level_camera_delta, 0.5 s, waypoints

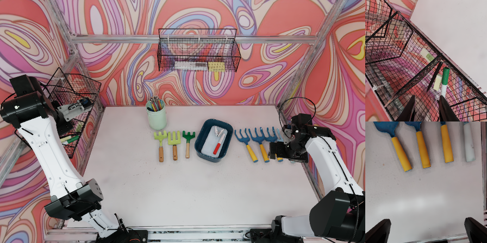R 419 723 404, 4 97 22, 99 0 -17, 96. L -411 518 425, -21 83 52, 51 55 -66, 31. Camera 899, 0 77 64, 100 0 0

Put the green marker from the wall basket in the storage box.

R500500500500500500501 L497518504494502494501
